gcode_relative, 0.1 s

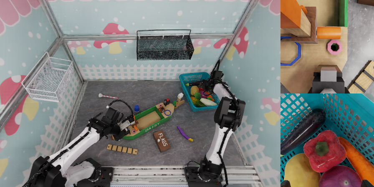R 569 -458 106, 62 -16 -77, -50 -84 -22, 77. L 207 142 120, 25 -43 -87, -87 -50 -1, 27. Camera -118 47 886, 63 0 -78, 0 -100 0

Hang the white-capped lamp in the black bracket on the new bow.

T1 G91 G1 X0.0 Y0.0 Z0.0 A0.0 B0.0 C0.0 S76.9
T2 G91 G1 X0.4 Y-0.5 Z-4.9 A0.0 B0.0 C0.0 S0.0
